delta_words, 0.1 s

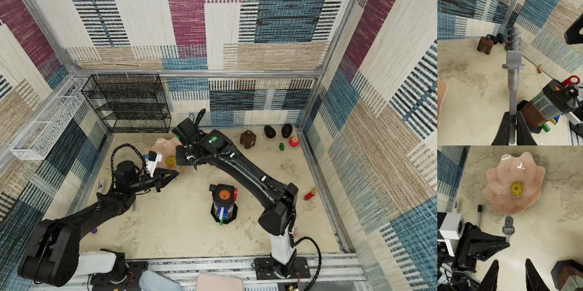R -132 605 445, -43 80 43, 90 34 27, 30. L -186 704 441, 88 19 44, 47 -45 -76, 6. Camera 893, -1 77 64, 100 1 0

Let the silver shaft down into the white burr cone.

R left 7 up 8 away 10 tipaway 3 cw 1 tipleft 2 open 1 L right 3 up 9 near 6 tipaway 6 cw 4 tipright 1 close 6
